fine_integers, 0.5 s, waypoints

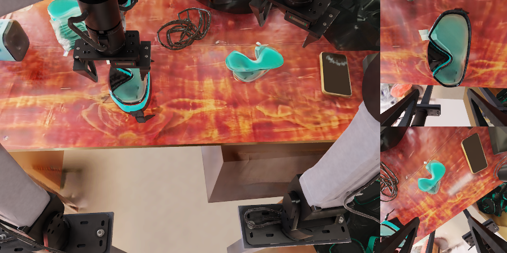R 333 -226 198, 16 -13 -98, -65 -76 -1, 92. L 292 110 124, 4 2 -100, 2 -100 -2, 92. Camera -81 -2 558, 49 -6 -87, -6 -100 3
33326,-22569,19827,28697,-10629,3034,9200,29209,10966,12370,-31174,-242,-659,9200

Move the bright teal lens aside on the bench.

36552,-21096,14709,25985,-16439,1504,9200,28658,10400,10813,-31268,-393,75,9200
